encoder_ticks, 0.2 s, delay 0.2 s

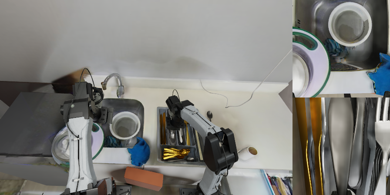R joints 22 107 84 -64 0 21, 334 -94 86, 5 3 -100, 2 -100 -3, 10. L joints 13 78 98 -85 6 12, 274 277 293, 43 -1 -90, 0 -100 1, 92. Camera -69 72 877, 63 0 -78, 3 -100 3
2296,3267,3007,1320,2044,2283,10,2199,2933,3161,1079,2120,2186,92

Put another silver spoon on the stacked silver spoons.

2301,3294,3001,1328,2056,2277,0,2199,2933,3161,1079,2120,2186,92
